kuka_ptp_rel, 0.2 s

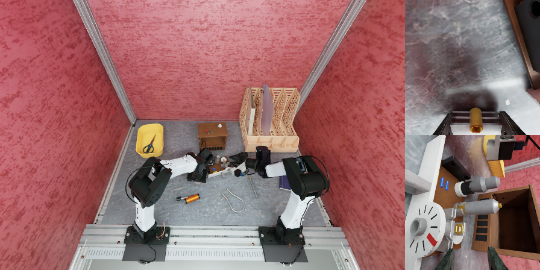R joints 10 109 40 33 -49 -102, 371 -112 64, 39 84 -38, 42 21 89, 36. L joints -40 108 66 -42 -3 -33, 272 82 19, 12 -4 -99, -13 -99 2, 52. Camera -119 63 891, 63 -1 -77, 0 -100 1

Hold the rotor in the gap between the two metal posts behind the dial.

R: PTP_REL {A1 4.05, A2 -8.28, A3 0.05, A4 -12.26, A5 7.00, A6 -0.70}
R: GRIP(36.6)
L: PTP_REL {A1 1.17, A2 -2.04, A3 1.76, A4 -4.08, A5 4.35, A6 0.78}
L: GRIP(47.8)
